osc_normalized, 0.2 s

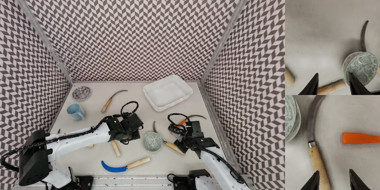R 208 -256 69, 39 21 -90, 71 -69 15, 46. L 224 1 110, 29 -21 -93, 16 -95 27, 51. Camera -41 -58 798, 63 1 -78, 0 -100 -1

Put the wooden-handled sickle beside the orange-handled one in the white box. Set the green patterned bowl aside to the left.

[-0.038, 0.009, -0.019, -0.001, 0.049, 0.057, 0.04, -0.037, -0.070, -0.008, -0.020, 0.066, 0.009, -0.05]
